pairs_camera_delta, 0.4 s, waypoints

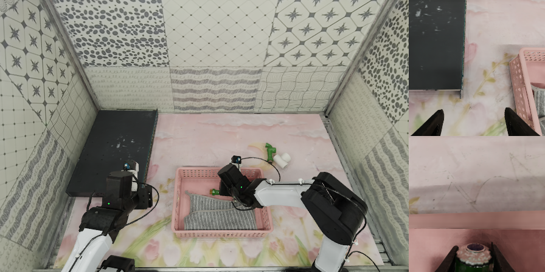R 94 190 953, -17 2 99, 98 13 16, 37. L -218 183 802, 5 -7 100, 100 -5 -6, 70. Camera 886, 1 -63 -78

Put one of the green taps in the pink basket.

R: position x=+7 y=+1 z=+2 rotation rx=+0.5 ry=+0.4 rz=-0.3 grip=-37 | L: position x=+0 y=+0 z=+0 rotation rx=+0.0 ry=-0.1 rz=+0.0 grip=+1
